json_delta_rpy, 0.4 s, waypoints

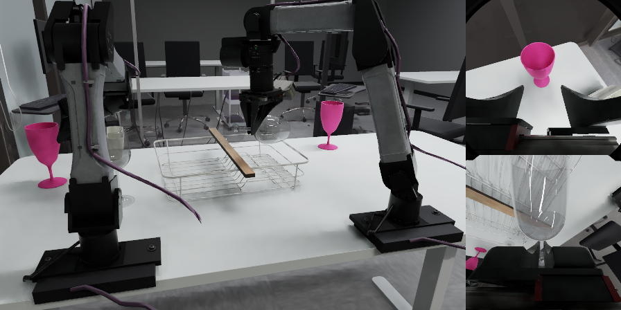R 218 -31 184, -1 -4 -100, -82 -57 3, 8. L 400 431 149, 30 89 -35, 95 -32 -2, 87. Camera -539 190 401, 92 -21 -34, -22 -98 0

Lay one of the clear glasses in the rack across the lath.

{"right": {"position": {"x": 39.0, "y": 1.2, "z": -14.0}, "rotation": {"roll": 2.4, "pitch": 7.9, "yaw": -12.5}, "grip": 0.00}, "left": {"position": {"x": -0.5, "y": 7.5, "z": -4.7}, "rotation": {"roll": 3.0, "pitch": -2.1, "yaw": 3.3}}}
